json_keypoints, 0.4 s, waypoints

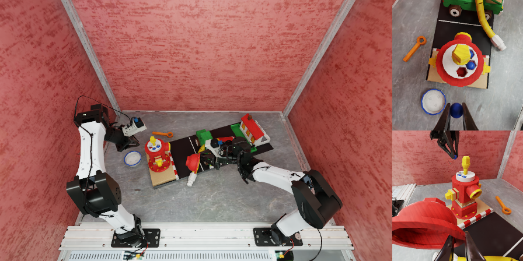R 290 29 201, 18 97 -18, 98 -18 0, 13. L 327 310 244, 26 -49 -83, -88 -48 1, 15. Camera -119 58 886, 63 -1 -78, -1 -100 1
{"right": {"points": [268.3, -87.6, 222.0, 273.5, 31.5, 200.7, 305.7, 25.6, 200.6]}, "left": {"points": [295.9, 369.3, 343.3, 312.2, 301.9, 243.9, 342.5, 318.5, 243.6]}}

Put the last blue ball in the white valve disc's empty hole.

{"right": {"points": [268.4, -87.4, 221.9, 279.8, 30.6, 200.5, 299.5, 26.9, 200.4]}, "left": {"points": [290.9, 345.8, 336.6, 313.3, 277.0, 239.7, 338.7, 291.7, 239.6]}}
